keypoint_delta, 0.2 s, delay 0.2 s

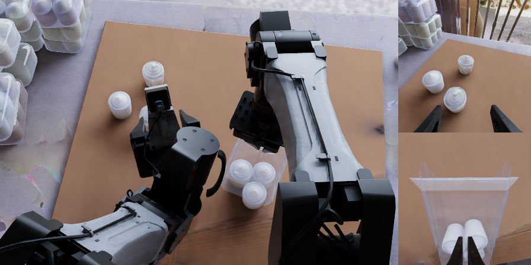R 102 722 327, 0 100 -2, 92 -1 -40, 8. L -59 718 369, -18 42 89, 98 -2 21, 61. Camera 806, 0 90 44, 100 0 0

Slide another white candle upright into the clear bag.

R500500500507500497493500504 L497507514481508499476503482
